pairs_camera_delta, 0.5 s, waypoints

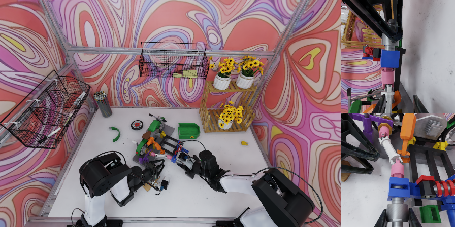R 52 260 795, -73 -3 68, 47 -75 46, 24. L -45 267 799, 71 -34 62, -6 85 53, 31. Camera 818, 2 -70 -72

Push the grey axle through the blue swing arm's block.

R: position x=-5 y=-3 z=+3 rotation rx=+0.5 ry=+0.0 rz=+0.0 grip=-24 | L: position x=-1 y=-12 z=-10 rotation rx=+2.9 ry=+1.8 rz=-1.7 grip=+1
